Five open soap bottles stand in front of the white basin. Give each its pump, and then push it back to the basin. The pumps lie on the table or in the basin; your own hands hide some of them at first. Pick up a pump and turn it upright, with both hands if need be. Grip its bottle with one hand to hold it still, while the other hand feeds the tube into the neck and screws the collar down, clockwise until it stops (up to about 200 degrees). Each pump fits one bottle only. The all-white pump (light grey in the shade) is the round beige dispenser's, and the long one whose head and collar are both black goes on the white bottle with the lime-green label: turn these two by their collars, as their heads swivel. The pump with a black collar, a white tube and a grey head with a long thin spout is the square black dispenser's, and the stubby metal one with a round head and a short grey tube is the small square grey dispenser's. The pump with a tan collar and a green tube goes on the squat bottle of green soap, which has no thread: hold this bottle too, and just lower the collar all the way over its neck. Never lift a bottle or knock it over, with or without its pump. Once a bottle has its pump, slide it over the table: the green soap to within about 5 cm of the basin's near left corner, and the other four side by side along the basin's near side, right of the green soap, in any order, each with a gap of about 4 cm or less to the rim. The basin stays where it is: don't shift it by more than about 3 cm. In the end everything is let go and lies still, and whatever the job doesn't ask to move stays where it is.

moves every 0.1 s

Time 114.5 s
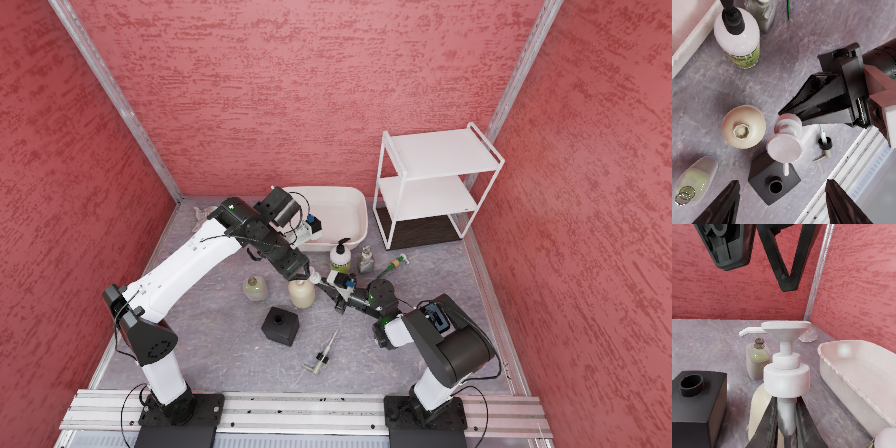C551 R486681348410500543542481589012 L478662346539592509561482422061

R497493496505498501500 L508503497498502496500
R497494496505498501500 L508503497498502496500
R497494496505498501500 L508502497498501496500
R497494496505498501500 L507500498498501496500
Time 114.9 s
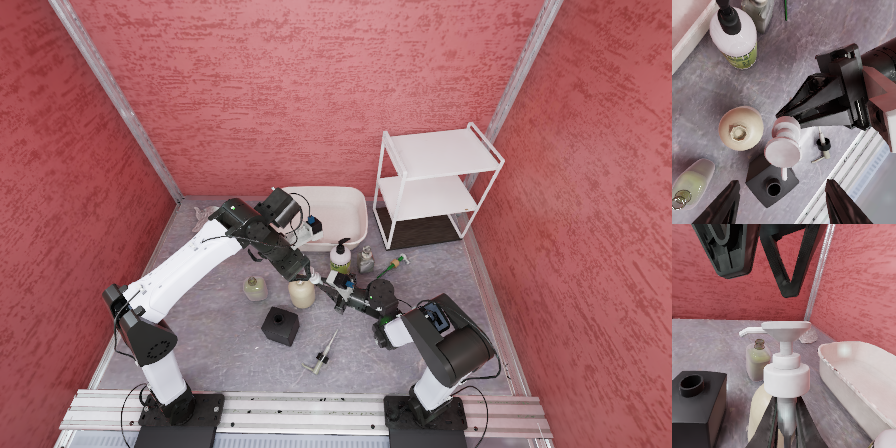C551 R486681347410499543542480588012 L479663345540591508560480422061

R498494496504498501500 L506500499499501497500
R499496497503498501500 L503500499
R499498498
hold
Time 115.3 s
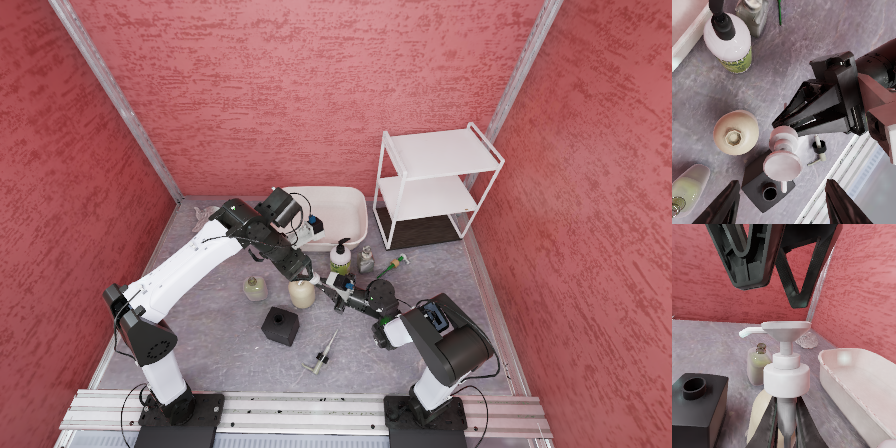C551 R485680347409497541541477588012 L480663345542590507559478422061

hold
hold
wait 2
L506509502500500499500
L511516503
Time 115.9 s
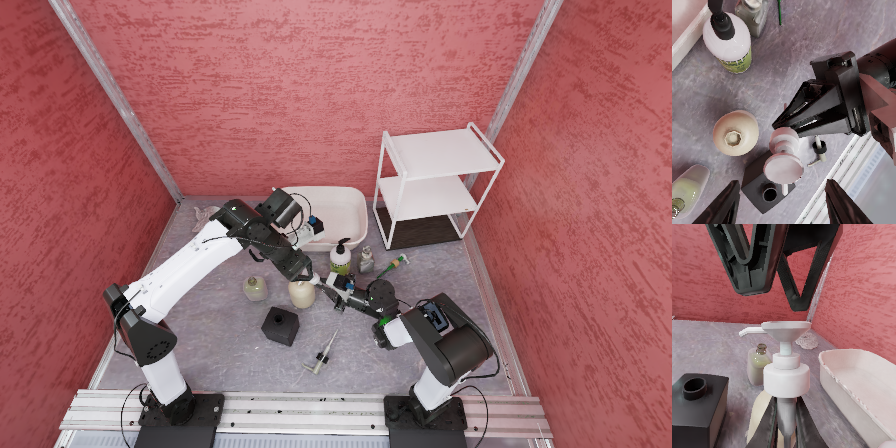C551 R485680347409497541541477588012 L480663345543590507559478422061

L512517504500500498500
L513515504
L512513504
L510512503500500498500
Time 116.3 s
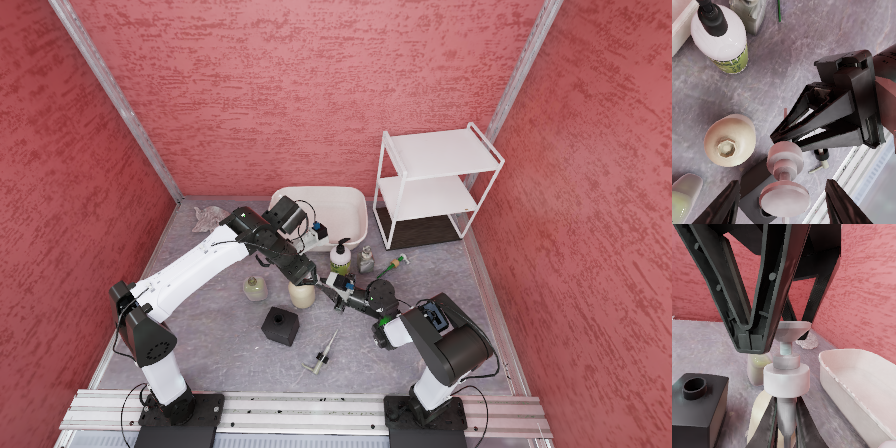C551 R485680347409497541541477588012 L482670346543590506559477422061

L509509502
L508508502499500499495
L507509501499500499495
L507511501499501500491
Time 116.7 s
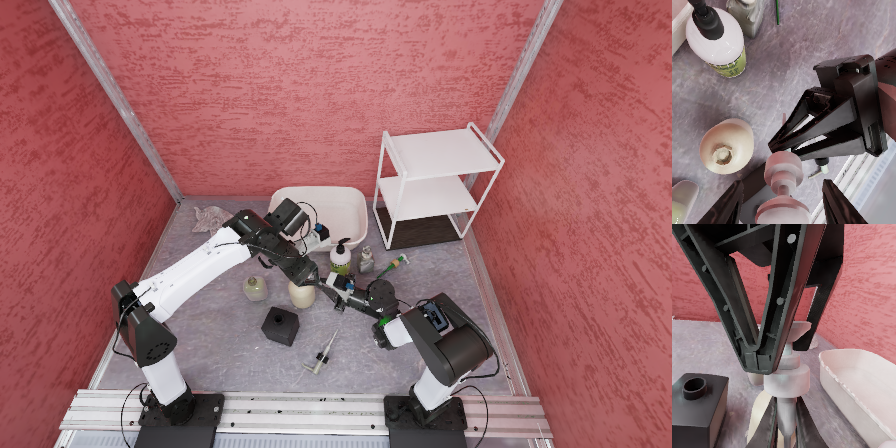C551 R485680347409497541541477588012 L484671346544590506558477422055

L506513500498501500493
L506512500
L505511500
L505508501
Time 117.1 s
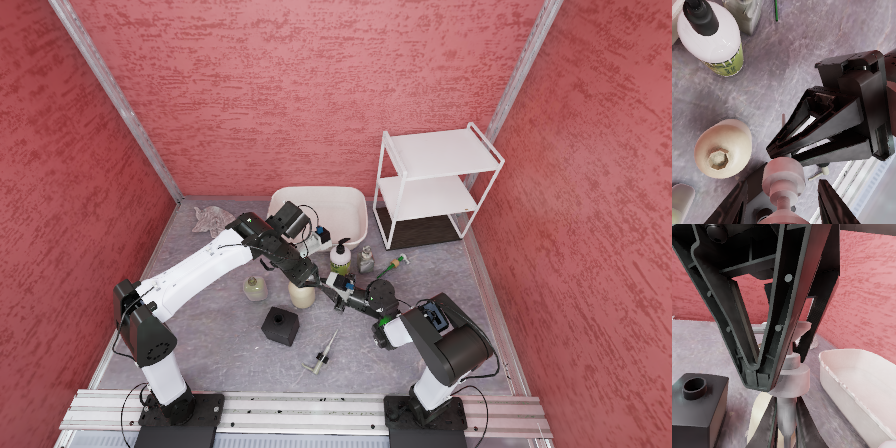C551 R485680347409497541541477588012 L484673346544590505558476422050

L505506501
L504505501
L504505501
L504505500
L503505501
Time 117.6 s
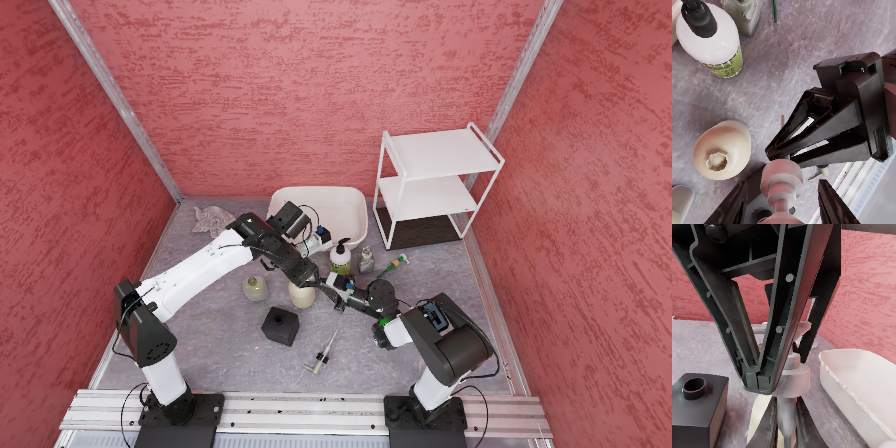C551 R485680347409497541540477588012 L485673345545589505558476422050

L503505501
L502505502
L501503502
hold
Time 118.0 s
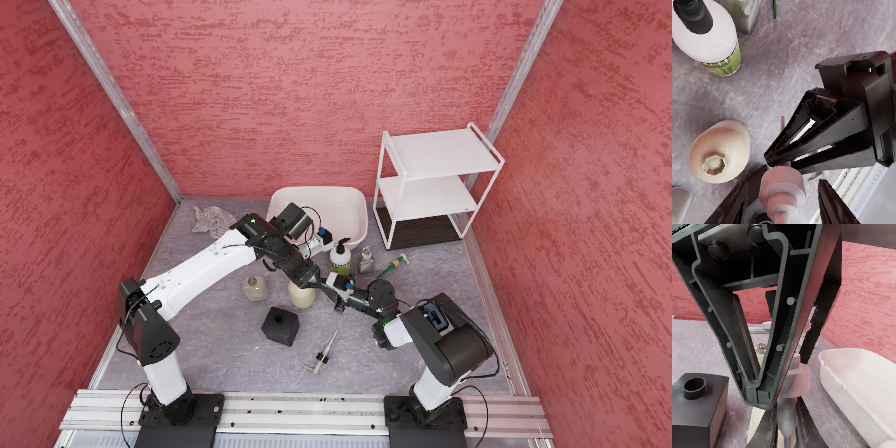C551 R485680347409497541540477589012 L485675346544590504558475422050

L500498501
L500498501
L500498501
L500498501
L500498500
L500498500
L500498500
L500498500
hold
L500498500501500500491
L500498500500500500491
L500498500500500500482
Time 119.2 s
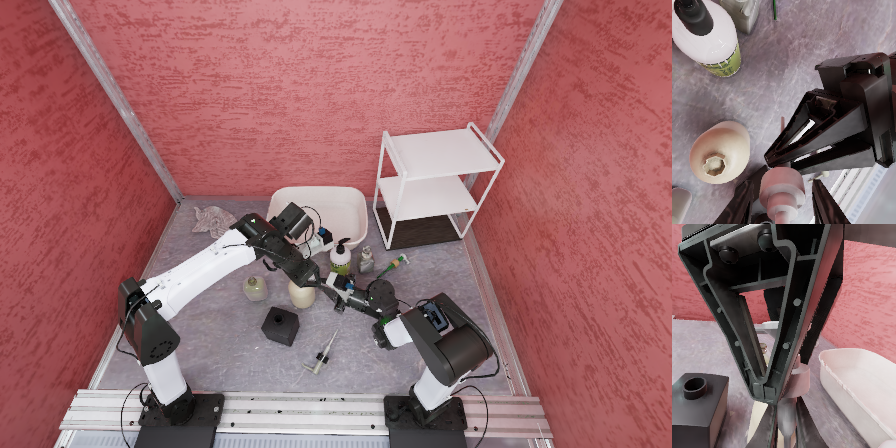C551 R485680347409497541540477589012 L486675346544590504558475422038

L500499500500500500482
L499501499500500501482
L498502500500499501482
L498502500500499501491
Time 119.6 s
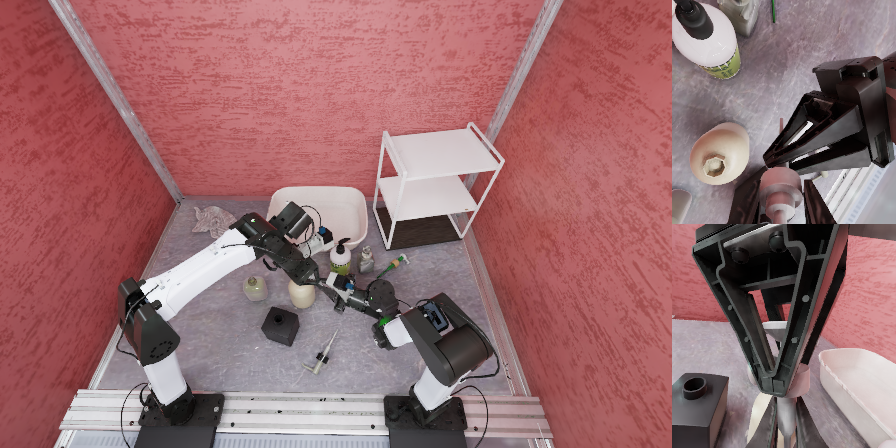C551 R485680347409497541541477588012 L486674346545589504557475422030

L499502500500499501491
L498502500500500501491
L499502500
L499502500
L499502500
L499502500
L499502500
L499502500
L499502500
L499502500
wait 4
R500500501500500500520
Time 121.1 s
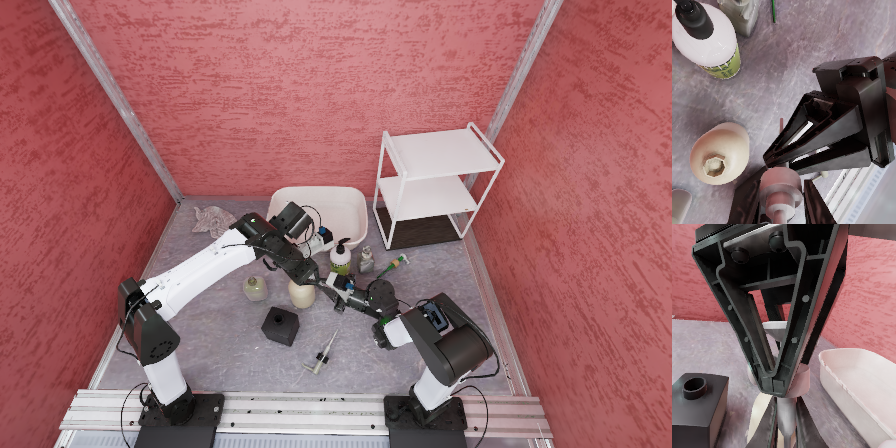C551 R485680347409497541541477588015 L486674346544590505558475422030

R500500501500500500520
R500500501500501500513
R501499501
R501499501
hold
R506499495500499500500
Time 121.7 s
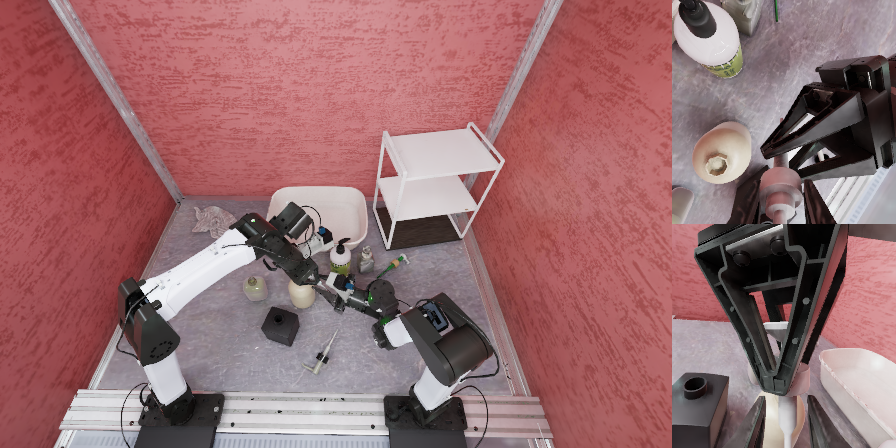C551 R485680346409497541540477589031 L485674346544590505558476422030

R511499490500497500500
R523498486
R532493485503498501500
R523500494502496500540 L500500499489480498490
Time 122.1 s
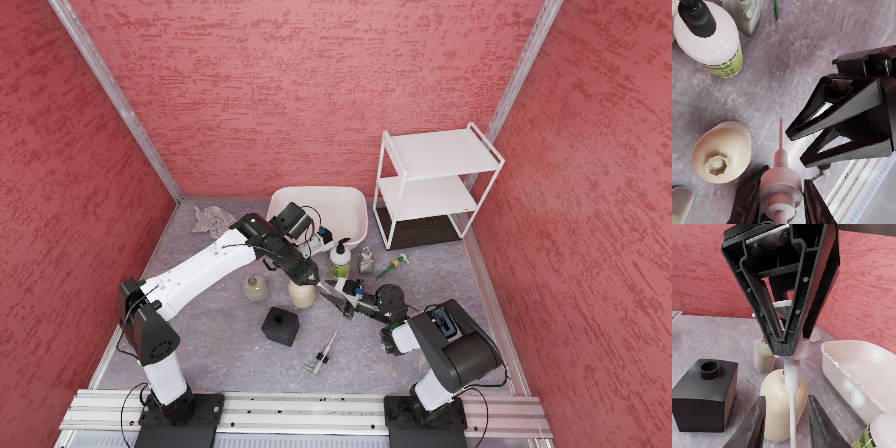C551 R491682343408499540539479589031 L485675346544590505558476422030

R509508501500493499540 L500500499480459497490
R496516507498490499540 L500500499472443496490
R491519511496490499521 L501498500468434496490
R491517510497490500511 L501497500466430495490
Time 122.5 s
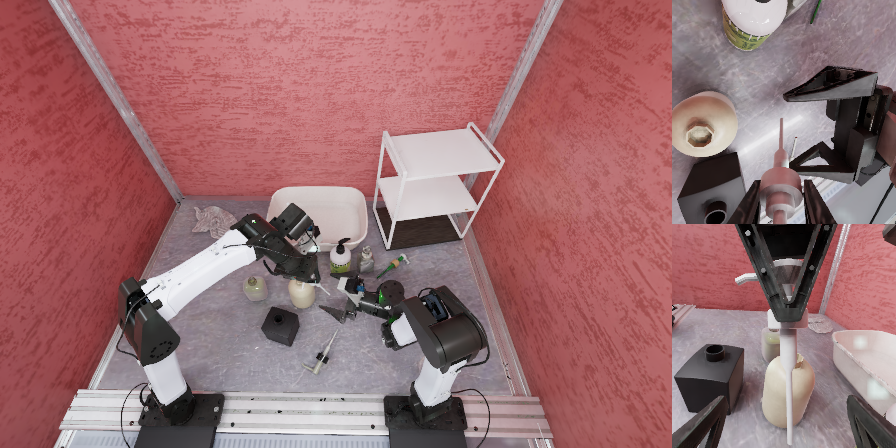C551 R491689345405504532531484594090 L485675346543590505587461469030

R492515508497490500500 L501496501466428495490
R496516508496490500500 L502496501465427495490
R498517509495490500500 L501496501465427495490
R501516509496492501500 L496495501474442499490
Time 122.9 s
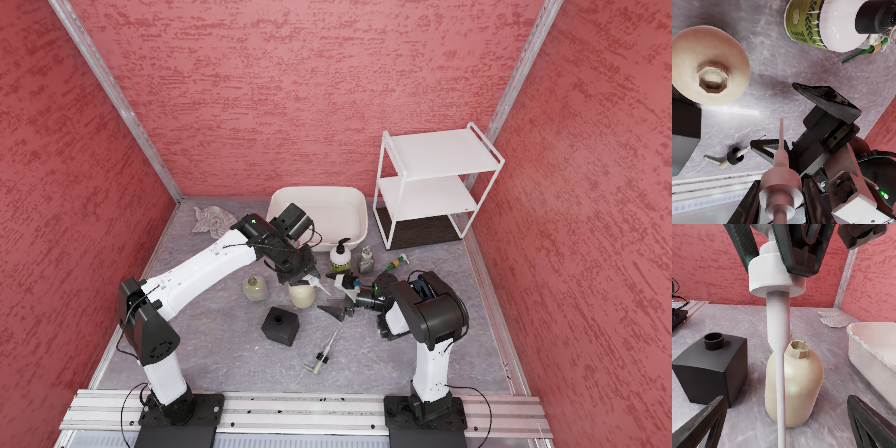C551 R489695347403506524523489597090 L485676346542591505584459535030

R503514508496494501500 L490493502483458503490
R504512506497495501500 L486491503490470506490
R504509507498496501500 L483489504495476508490
R503513508497496501500 L476480509501481512490
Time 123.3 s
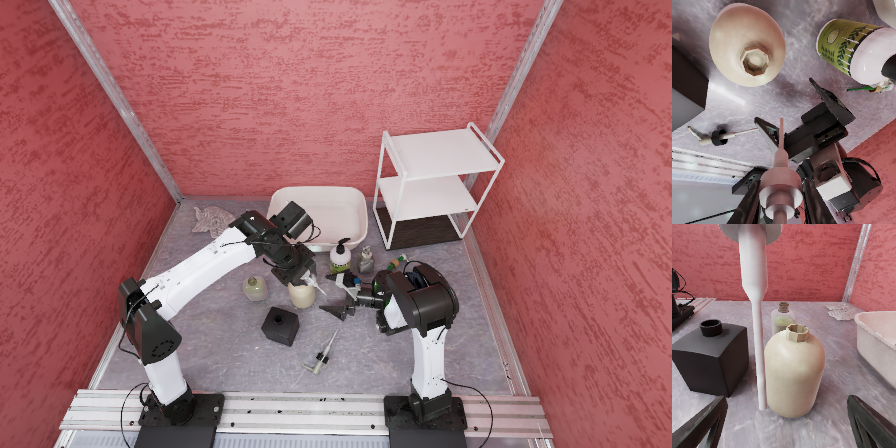C551 R490701350402507518517493598090 L482674345537593505566470569030

R503517509496496501500 L471473512505484515490
R503516507496497501500 L472472512506488514490
R503514507497498501500 L470477511506490513490
R502511507498499501500 L470485510505492512490
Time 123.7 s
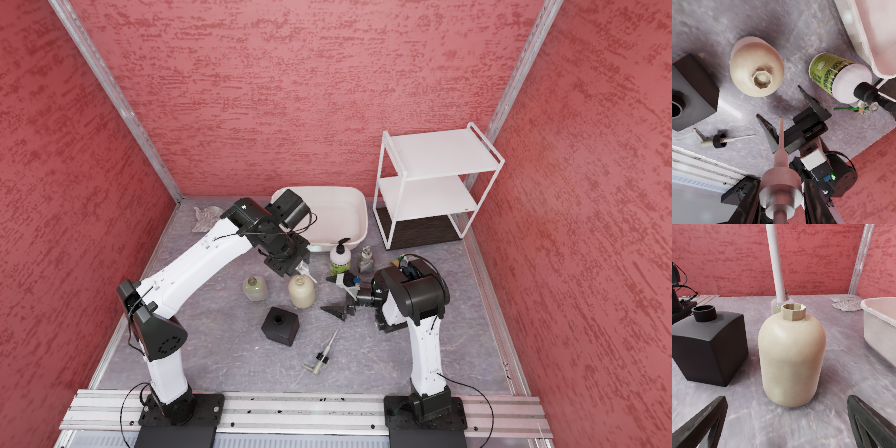C551 R490707351401508515515498599090 L477665348527595514561472574030

R501510509498499501500 L473488511505493511490
R501510508 L476489513505494509490
R502507507498500500500 L479489513505495507490
R500505505 L482495509504496506490
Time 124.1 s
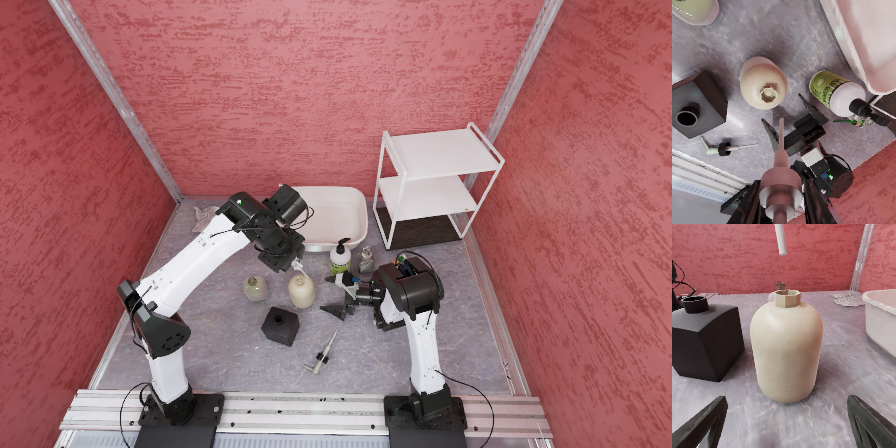C551 R489710353401509514514499599090 L474663350522596517560473575030

R497503503 L485500506503497505490
R495504503499499500500 L488503504502497505490
R493505502 L488505502501497504490
R491505502 L489503503502498503490
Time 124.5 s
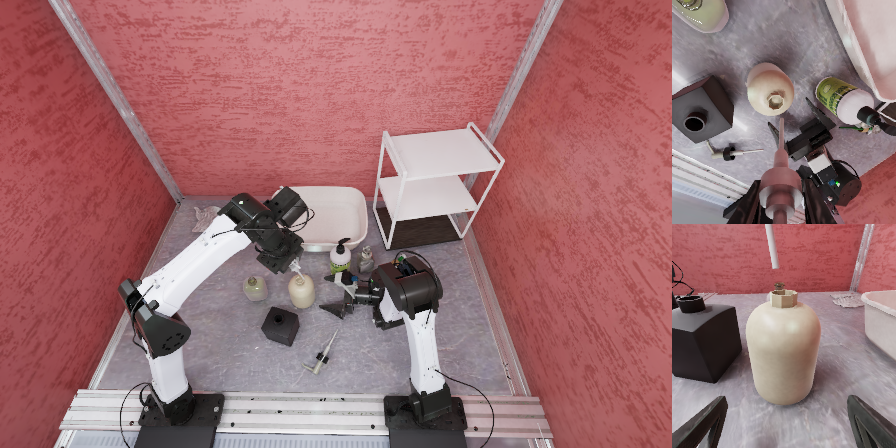C551 R489711354401508514514499599090 L472665350518597517560476576030

R492504501 L490501503503498503490
R496504502 L492494505504498501490
R499502503 L492490506505498500490
R499502503 L492490505505498500490
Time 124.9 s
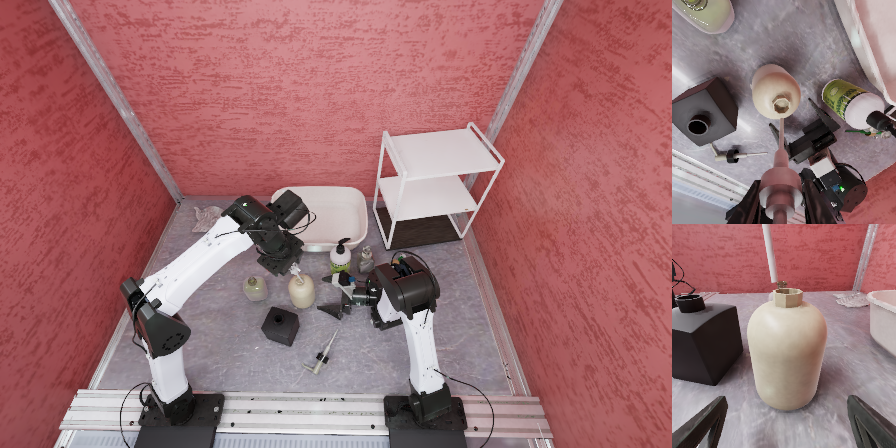C551 R487711353401509513513499599090 L471668350516598515561479576030

R500502503 L492490505505498500490
R500502503 L492490505505498500490
R500502502 L493490504504498500490
L494491503503499500490
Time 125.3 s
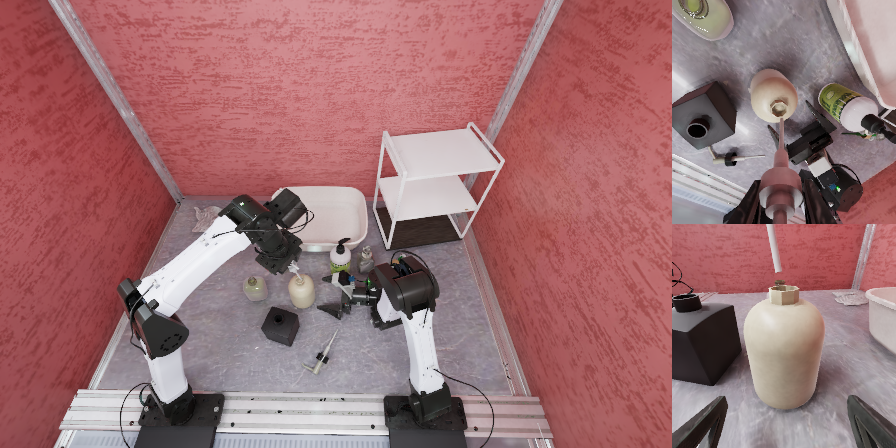C551 R487712354401509513513500599090 L470666351516597518560476577030

L497494501
L499497500
L500498500
L500498499
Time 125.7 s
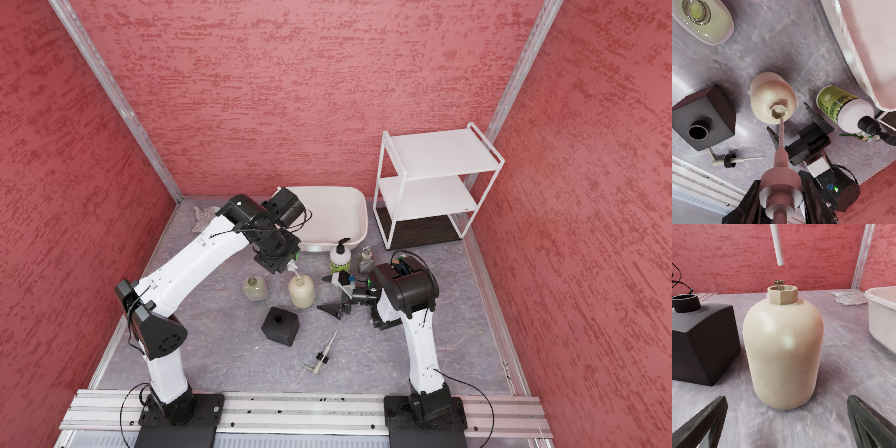C551 R487712354401509514514500599090 L469666351515597519560476577030

L501498500
L501498500
hold
hold
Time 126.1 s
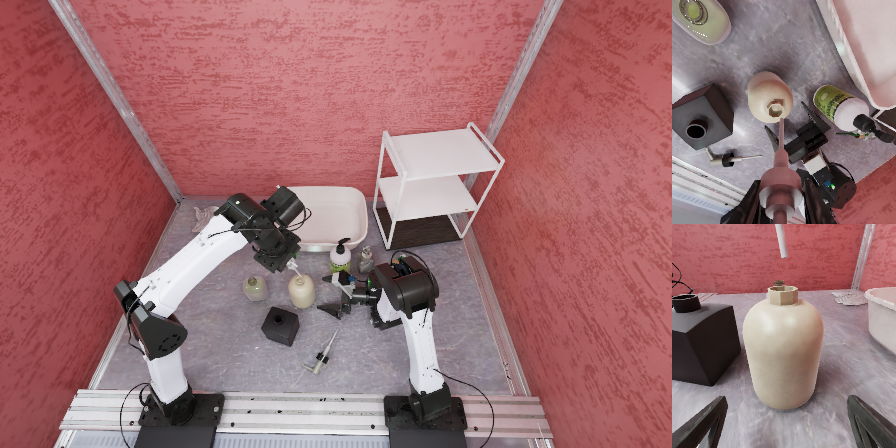C551 R487712354401509514514500599090 L470664352516597520559474576030

L500502499
L500502499
L500502499
L501502500
R488502502500500501500
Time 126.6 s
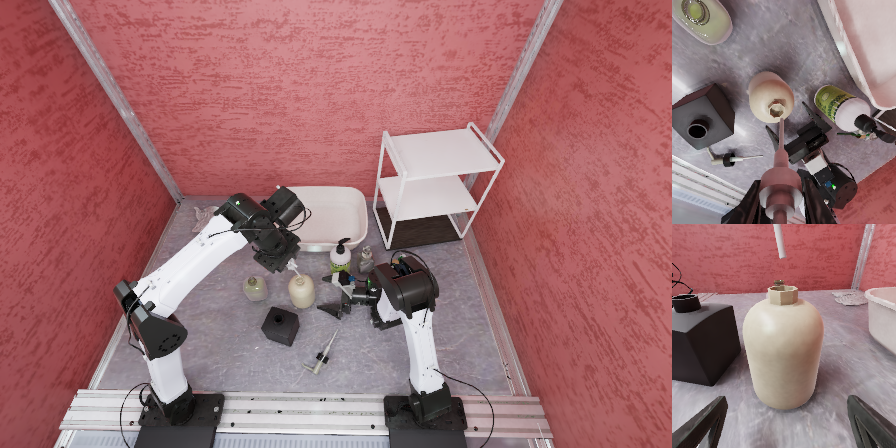C551 R487712354401509514514500599090 L470665352516597519559475576030

R479504504
R477504503499501501500
R479502501
R483501502499502501500
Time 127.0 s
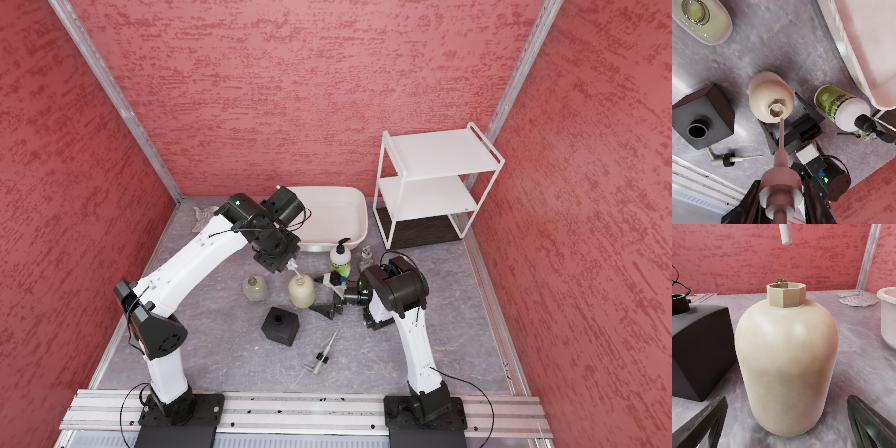C551 R480713354401508512512500599090 L470665352516597519559475576030

R485501503
R487502502500500501500
R489502501
R490501501
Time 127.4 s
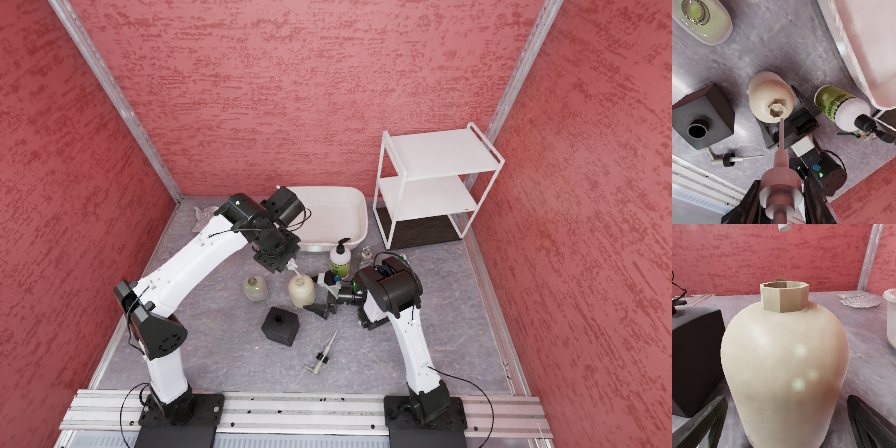C551 R476714355401507512512500599090 L470665352516597519559475576030

R490501500
R492500500
R492501500
R493501500
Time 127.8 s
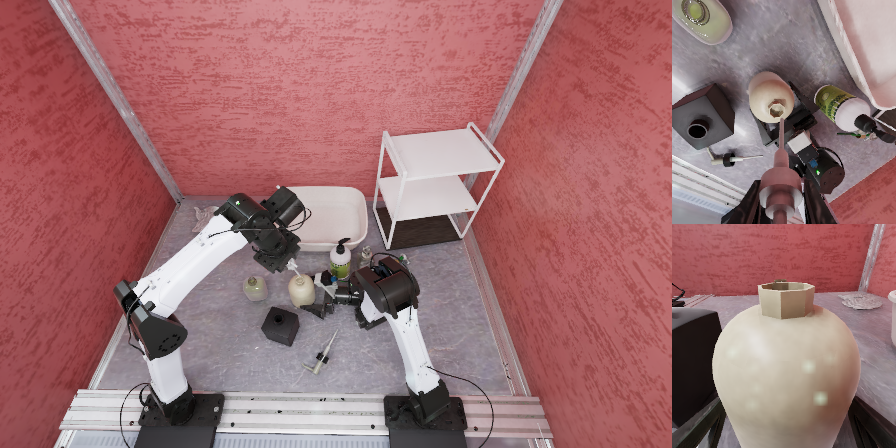C551 R473715355401507512512500599091 L470665352516597519559475576030

R494501500
R496501499
R498500500
hold
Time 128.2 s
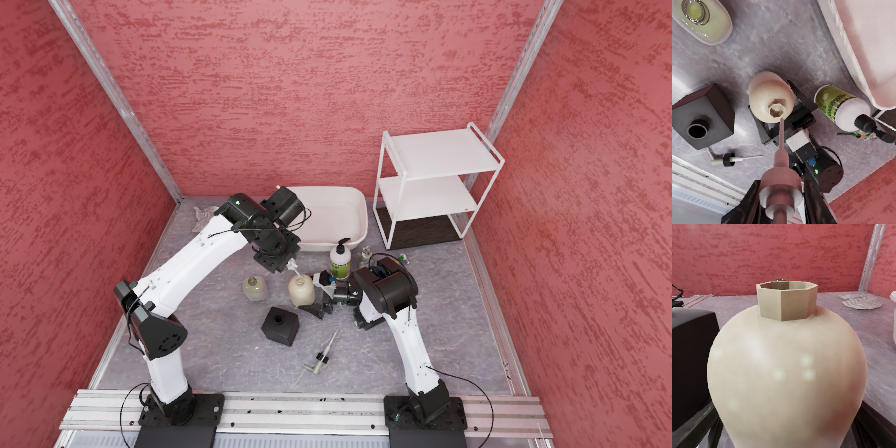C551 R472715355401507513513500599091 L470665352516597519559475576030

hold
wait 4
R500500499500499500460
R500500500500499500460
R500500500500499500460
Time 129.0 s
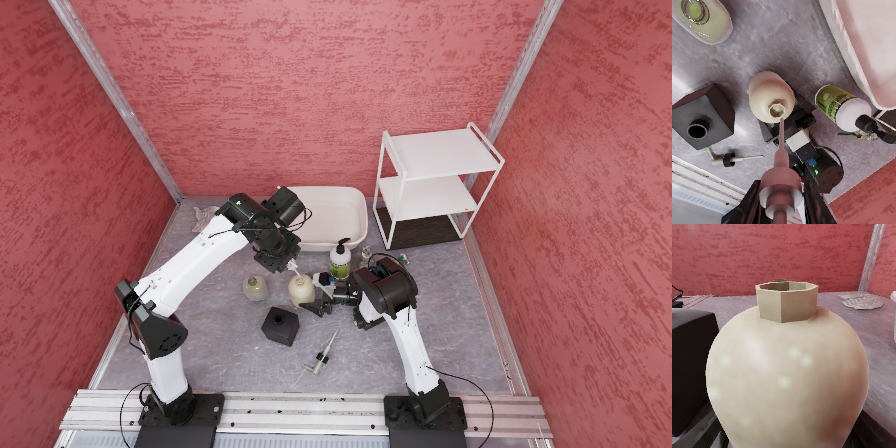C551 R472715355401507513513500599077 L470665352516597519560475576030

R500500500500500500460
R500500500500500500460
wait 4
L497501500
R500499500 L494503500
L494505500
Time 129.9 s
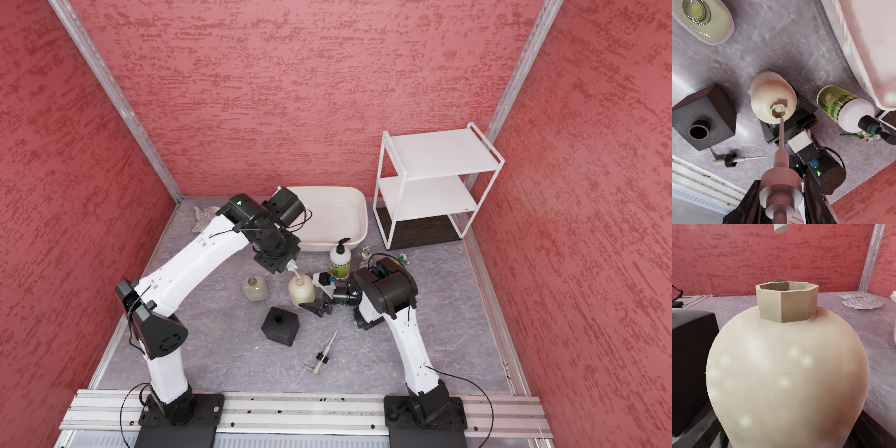C551 R472715355401507513513500599077 L469666351515597518560476576030

L495505501
L498502502501500499490
L500502503501500500490
L500505503499500501490
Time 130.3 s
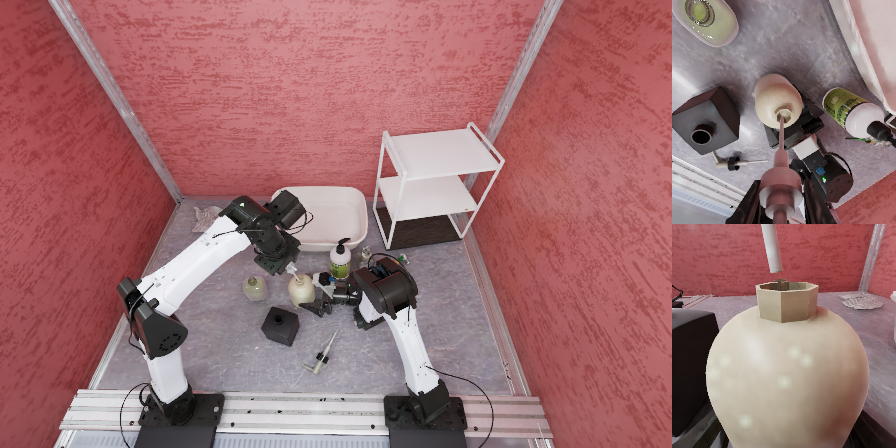C551 R472715355401507513513500599077 L469668351514598516560479577030

L501510504
L504518507497499503490
L505524509496499504490
L505530509494499505490
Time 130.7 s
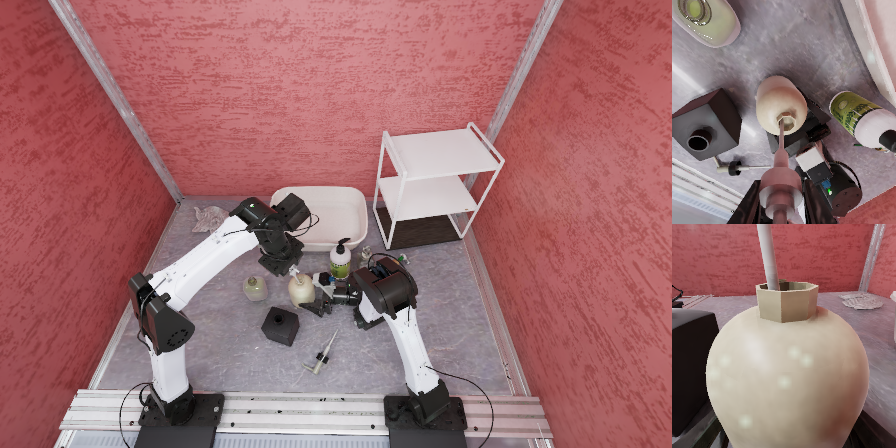C551 R472715355401507513513500599077 L470675353510599512561485577030

L504529508494499506490
L506525510495499505490
L508523512496499504490
L505523508496499504490
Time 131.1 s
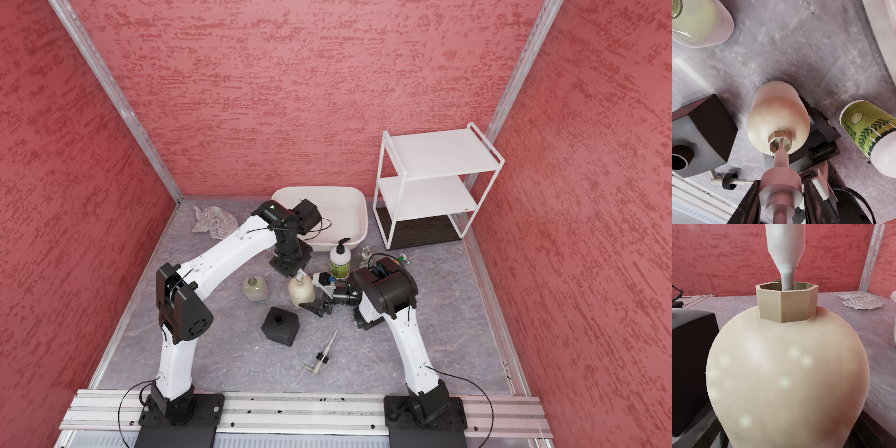C551 R472715355401507513513500599077 L472683356505600506562492578030

L501523503496499504490
L499516501497499503490
L498513500499498502490
L498513500499496501490
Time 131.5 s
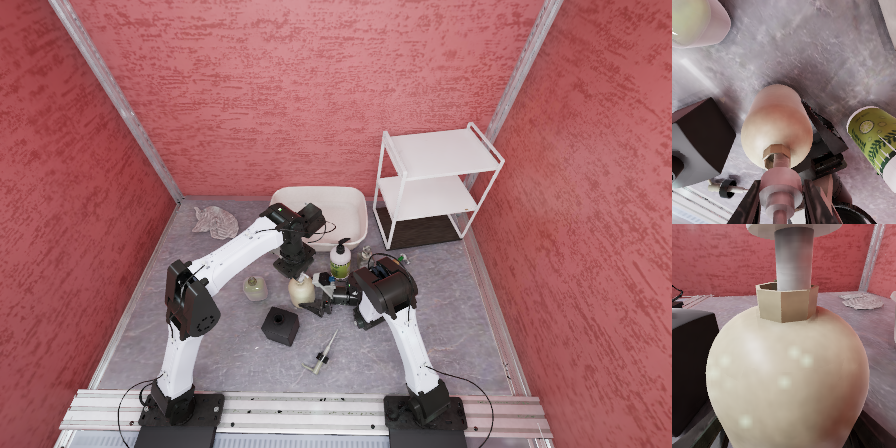C551 R472715355401507513513500599077 L473690356502600503562496578030

L497514499499490501490
L498512500500485500490
L498510501500481500490
L499507501500480500490
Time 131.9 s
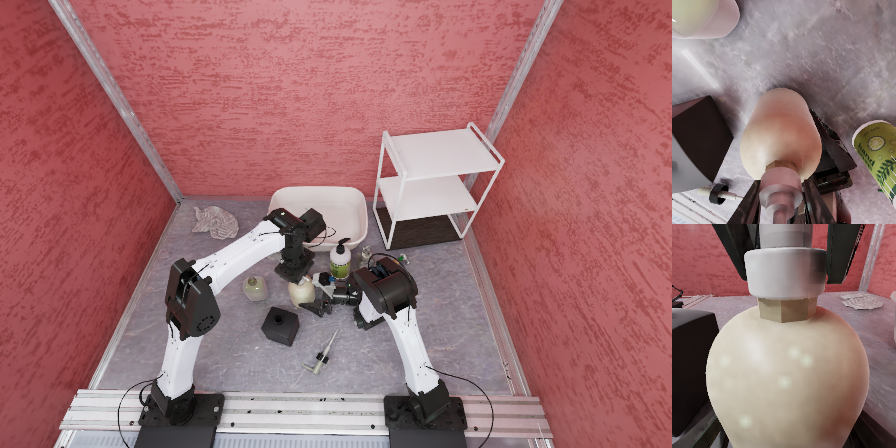C551 R472715355401507513513500599077 L473694356501600502555498584030

L499506501501481500490
L498507501501483500490
L498508501500487500490
L498509500500491500490
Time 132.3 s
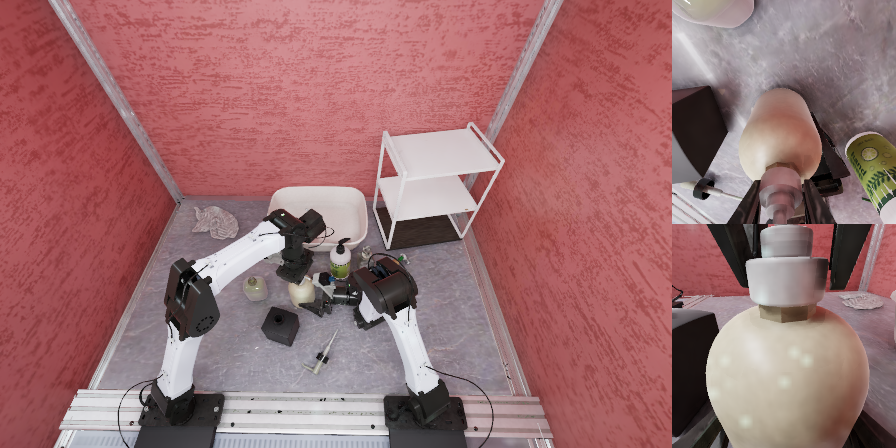C551 R472715355401507513513500599077 L473694356501600502542498591030

L498509500500494501490
L498509500500495501490
L498509500500496501490
L498509500500496501490
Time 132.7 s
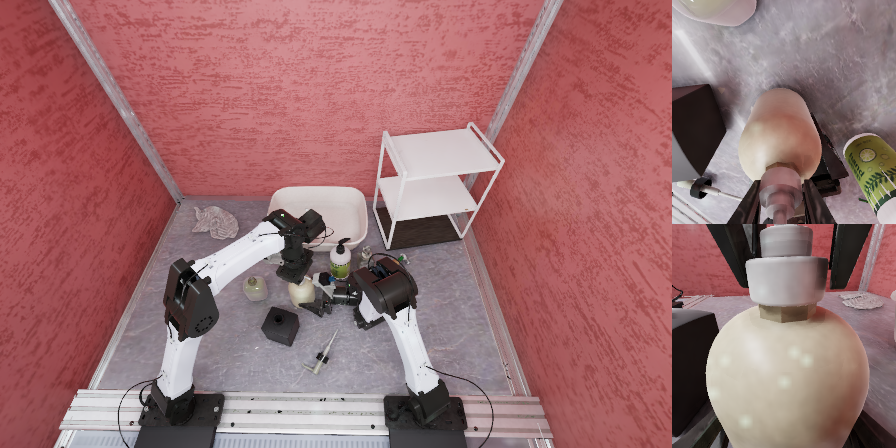C551 R472715355401507513513500599077 L473694356501600502540497591030

L498509500499497501490
L498509500499497501490
L498509500499497501490
L498509500499497501490
L498509500499497501490
L498509500499497501490
L498509500499497501490
L498509500499497501490
L498509500499497501490
L499511500499505501506
L499512501500513502500
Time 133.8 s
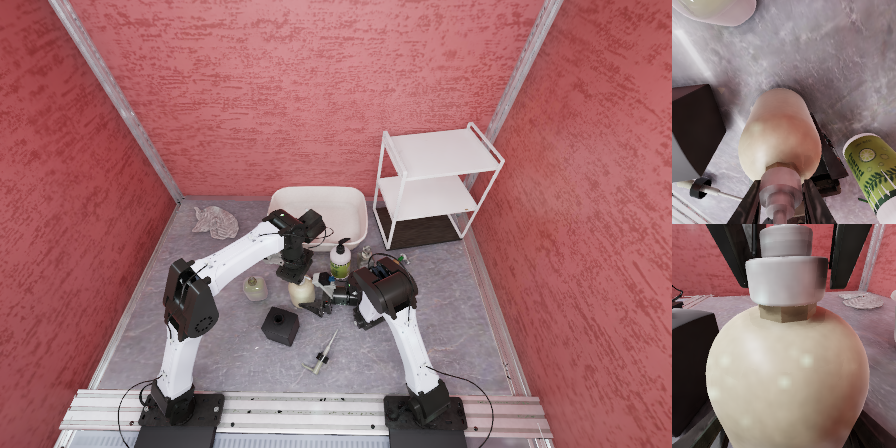C551 R472715355401507513513501599077 L473694356501600502542497591030

L499512501500532502500
L499512501500548502500
L499512501500560503500
L499512501500566503500
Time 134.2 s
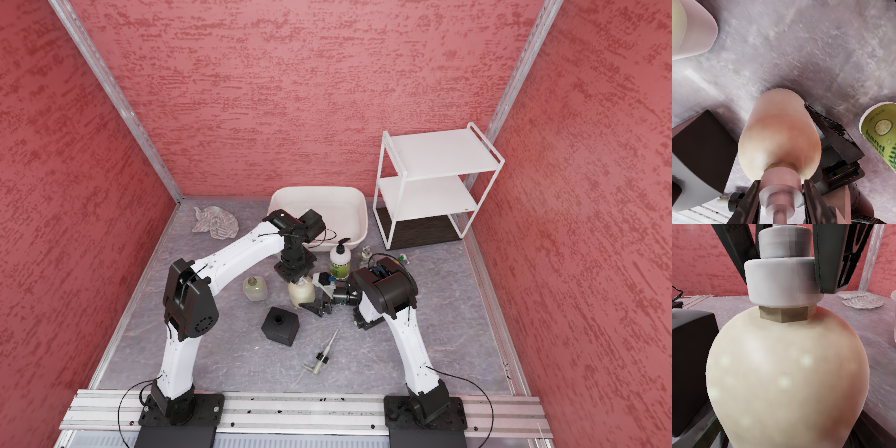C551 R472715355401507513513501599077 L473694356502600503576497565030

L499512501501569503500
L500512501501570503500
L499511501501571504500
L499511501501571504500
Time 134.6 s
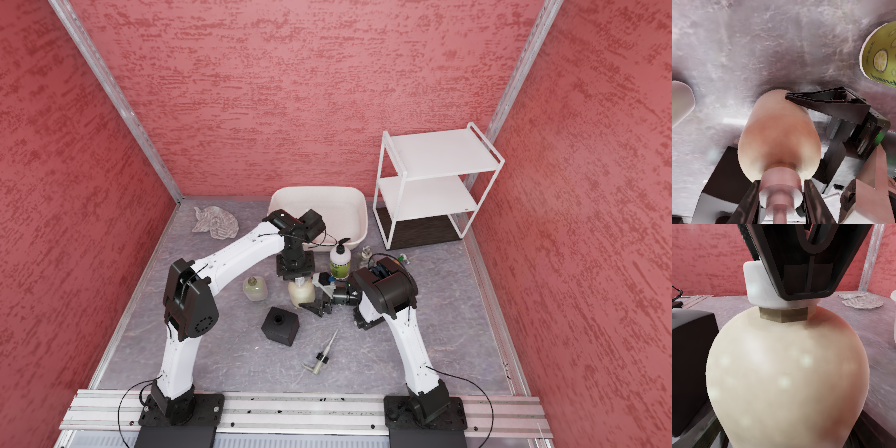C551 R472715355401507513513500599077 L473694356503600502600497505030

L499511501501572504500
L499511501501572504500
L499510500501572504500
L500508500501572503500
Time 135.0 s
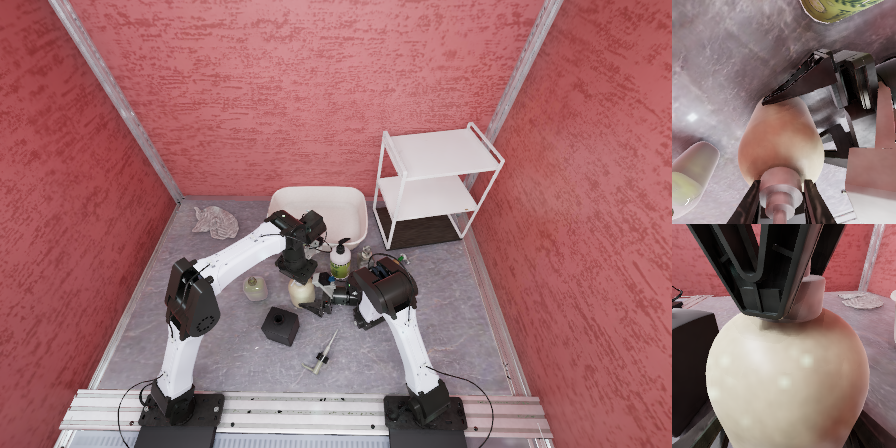C551 R472715355401507513513500599077 L474696356503600501580498440030

L500506500501571503500
L499506500502571503500
L499506501501552502500
L499506501501533502500
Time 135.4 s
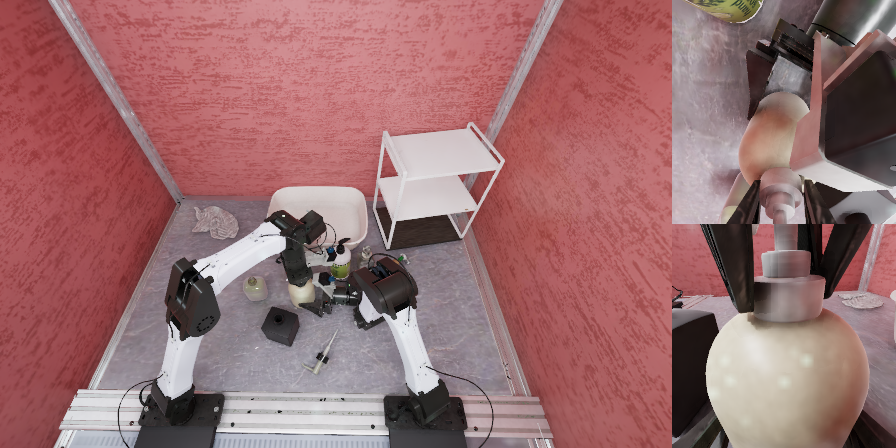C551 R472715355401507513513501599077 L474696356503600500533499406030

L498506501501517502500
L499506501501509502500
L499506501501504502500
L498506501
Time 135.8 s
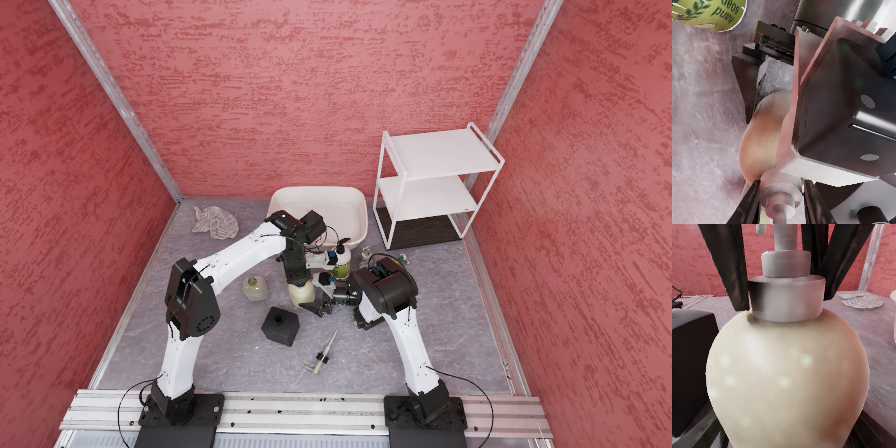C551 R472715355401507513513501599077 L474696356503600500523499403030

L498506501
L498506501
L498506501
L498506501
L498506501
L498506501
L498506501
L498506501500518502500
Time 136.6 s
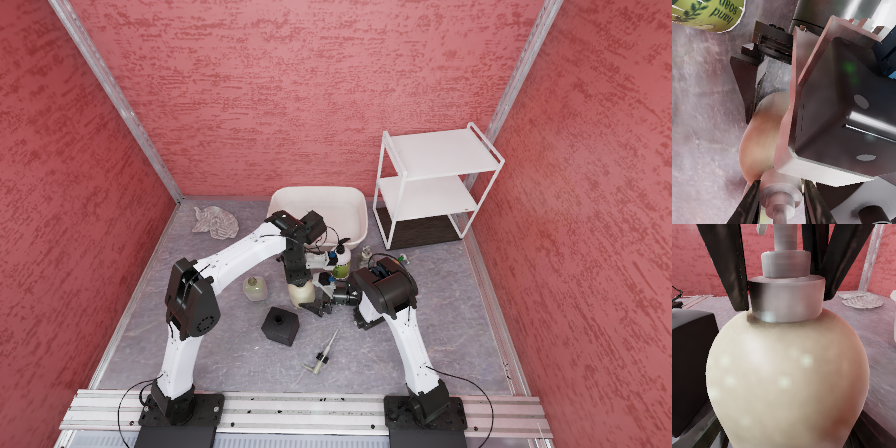C551 R472715355401507513513501599077 L474696356503600500521500402030

L498506500501537502500
L498506500501553502500
L498506500501561503500
L498506500501565503500
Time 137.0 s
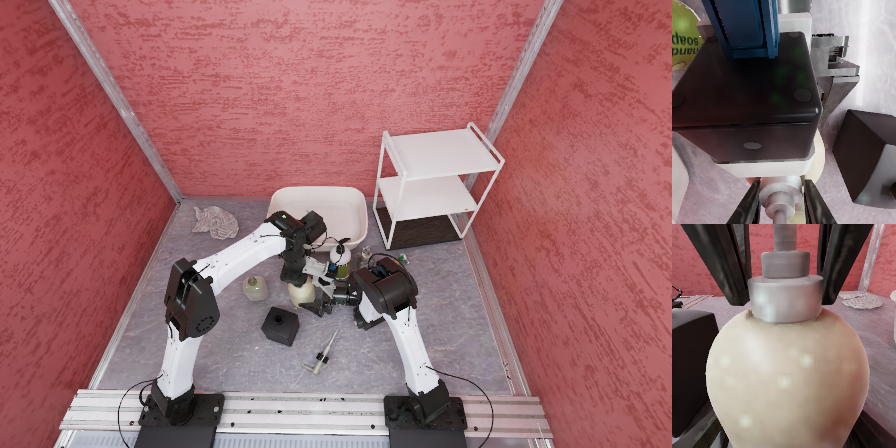C551 R472715355401507513513500599077 L474696355503600500476501403030

L498506500501568503500
L498506500501552502500
L497506500500536502500
L497502500500523502514
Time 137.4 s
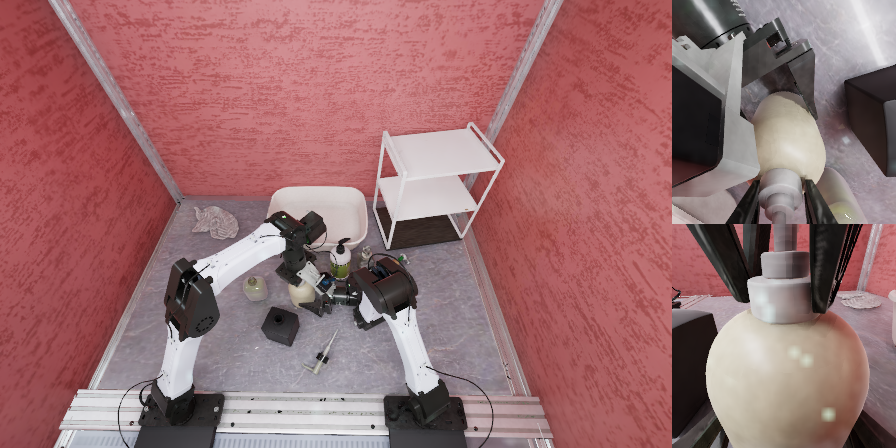C551 R472715355401507514514500599077 L474696356502600500438502421033

L498499500500514502510
L499498499500508501506
L500496498499503500500
L499492497499497500500
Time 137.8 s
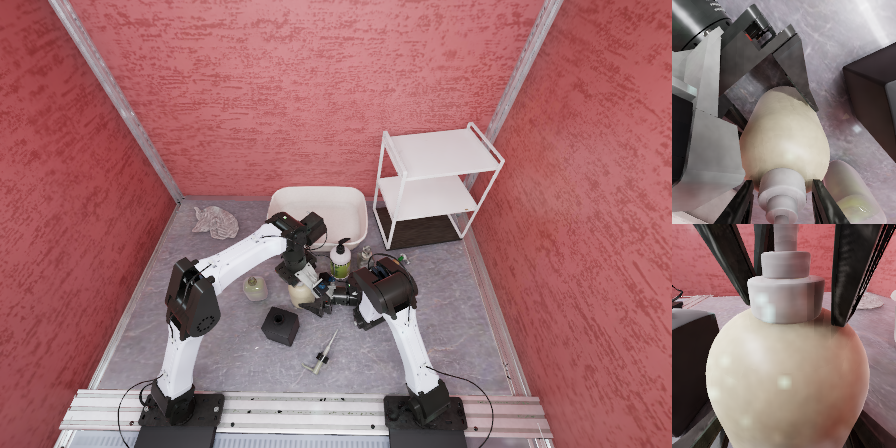C551 R472715355401507513513500599077 L473697356500600501431501428041

L499489496498491500500
L498486495498486500500
L497483494497483500500
L499478496498480499504
